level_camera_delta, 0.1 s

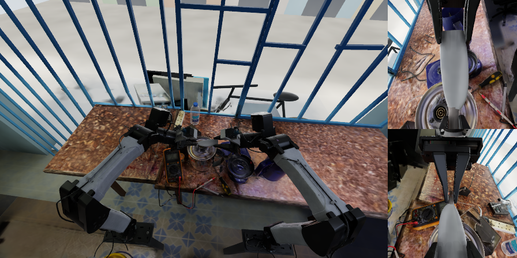R 104 516 370, -91 38 19, 6 -34 94, 29. L 11 543 385, 87 47 12, -5 33 -94, 11. Camera 858, 2 76 65, 100 -2 0

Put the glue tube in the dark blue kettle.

R499498502500500501471 L500496500500501499489
